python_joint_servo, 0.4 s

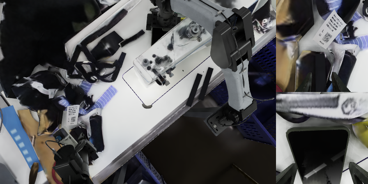R joints 0 138 113 -66 0 43, 459 -309 14, -2 0 -100, -68 -73 1, 92. L joints -18 71 32 -15 -6 -12, 294 233 75, 59 -7 -81, -7 -100 4, 36. Camera 236 -8 773, 9 -7 -99, -61 -80 0
right.servo_j([0.007, 2.406, 1.965, -1.145, 0.005, 0.749])
right.gripper.move(0.092)
left.servo_j([-0.317, 1.245, 0.554, -0.257, -0.112, -0.217])
left.gripper.move(0.036)

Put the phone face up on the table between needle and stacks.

right.servo_j([0.006, 2.408, 1.973, -1.151, 0.002, 0.746])
right.gripper.move(0.055)
